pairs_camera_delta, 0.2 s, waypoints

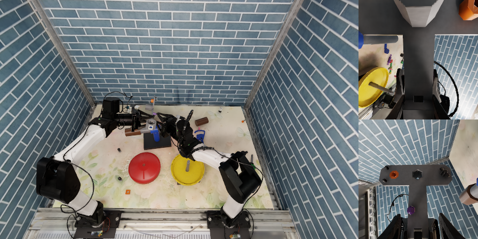R -106 -5 812, -72 -53 44, -22 78 58, 50. L -143 1 787, 92 0 38, 23 -80 -56, 32. Camera 899, 2 -62 -78

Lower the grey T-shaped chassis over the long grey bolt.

R: position x=-13 y=-11 z=+11 rotation rx=+0.0 ry=-0.1 rz=-0.3 grip=+1 | L: position x=-1 y=+0 z=+1 rotation rx=+0.2 ry=-0.2 rz=+0.2 grip=-32
